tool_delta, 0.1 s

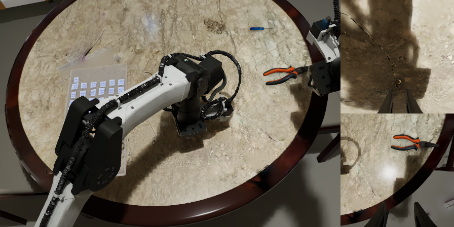R 290 560 396, -12 91 39, 96 0 29, 40. L -12 705 352, -2 100 -4, 26 -3 -96, 18. Camera 727, -8 86 51, 100 9 0

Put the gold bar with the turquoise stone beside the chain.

R500500500500500500501 L472496452502503482499
